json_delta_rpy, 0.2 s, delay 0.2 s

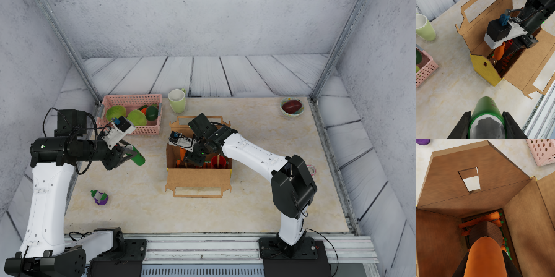R 300 55 163, 15 57 -81, 96 -27 -1, 29. L 239 216 317, 42 -56 -72, -78 -62 3, 35. Camera -140 -36 950, 55 1 -83, 0 -100 -2

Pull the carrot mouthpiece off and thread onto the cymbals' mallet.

{"right": {"position": {"x": 0.1, "y": 0.1, "z": 0.1}, "grip": 0.46}, "left": {"grip": 0.00}}
